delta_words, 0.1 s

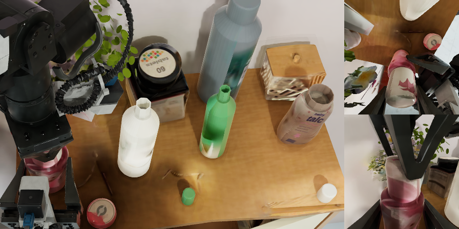R -130 688 318, -2 -19 98, 100 1 3, 61. L -129 625 326, -1 100 0, 42 0 -91, 46. Camera 759, 7 85 52, 100 -8 0

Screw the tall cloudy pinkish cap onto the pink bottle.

R right 2 down 1 away 1 tipaway 0 close 18 L left 1 down 2 cw 15 close 6
